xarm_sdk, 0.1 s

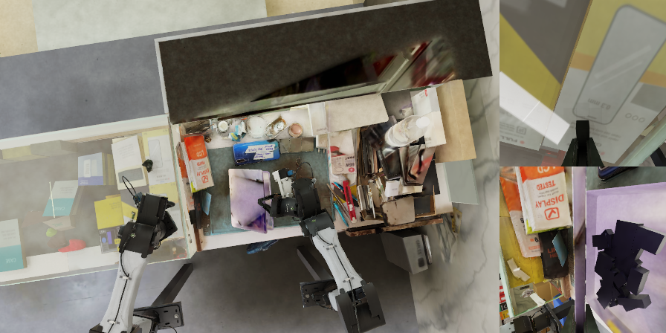R 338 -117 108, 24 78 -58, -7 -58 -81, 6. L 311 190 172, -3 2 -100, 38 -92 -3, 8. Camera 401 -88 1298, 4 -1 -100, -15 -99 0
right.set_servo_cartesian([337.7, -116.5, 107.6, -125.6, -4.6, -13.7])
right.set_gripper_position(57)
left.set_servo_cartesian([310.9, 189.5, 172.3, -178.6, 1.1, 22.4])
left.set_gripper_position(77)

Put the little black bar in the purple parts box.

right.set_servo_cartesian([346.8, -94.6, 134.0, -140.7, -9.3, -12.9])
right.set_gripper_position(0)
left.set_servo_cartesian([315.7, 189.9, 193.3, -179.8, 0.0, 22.9])
left.set_gripper_position(0)
